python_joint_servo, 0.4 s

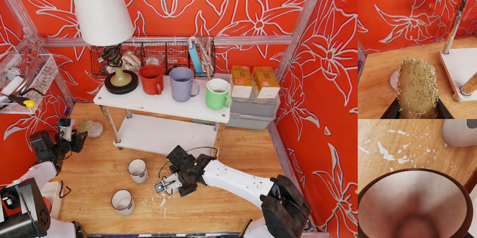R joints 49 85 58 -40 -1 -66, 215 -50 91, 24 29 -93, 86 38 34, 73. L joints 23 83 41 17 36 17, 409 374 162, 90 -25 -35, -27 -96 -2, 42. Camera -126 -55 882, 64 0 -76, -1 -100 -1
right.servo_j([0.859, 1.490, 1.007, -0.705, -0.014, -1.153])
right.gripper.move(0.073)
left.servo_j([0.400, 1.449, 0.722, 0.294, 0.621, 0.292])
left.gripper.move(0.042)

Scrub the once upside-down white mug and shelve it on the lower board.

right.servo_j([0.870, 1.297, 0.849, -0.395, 0.062, -1.096])
right.gripper.move(0.063)
left.servo_j([0.357, 1.173, 0.796, -0.218, 0.665, 0.391])
left.gripper.move(0.032)
